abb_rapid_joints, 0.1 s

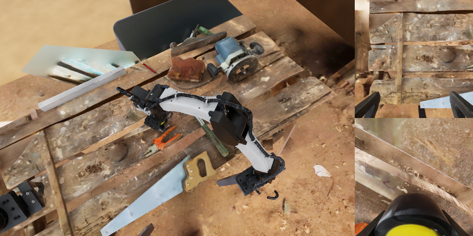R joints 32 136 113 -61 0 2, 407 -53 25, 9 5 -100, 50 -86 0, 68. L joints 12 77 99 -83 6 11, 281 351 319, 50 -1 -86, -1 -100 0, 94. Camera 103 23 784, 33 -19 -92, -50 -87 0
T_ROB_R: MoveAbsJ [32.3,135.8,112.6,-61.2,0.5,2.1], vmax, fine, tool0;
T_ROB_R: g_MoveTo 67.9;
T_ROB_L: MoveAbsJ [11.7,76.9,99.3,-82.7,6.1,11.0], vmax, fine, tool0;
T_ROB_L: g_MoveTo 94.0;

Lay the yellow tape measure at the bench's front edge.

T_ROB_R: MoveAbsJ [30.9,125.0,109.1,-65.2,0.4,1.3], vmax, fine, tool0;
T_ROB_R: g_MoveTo 42.0;
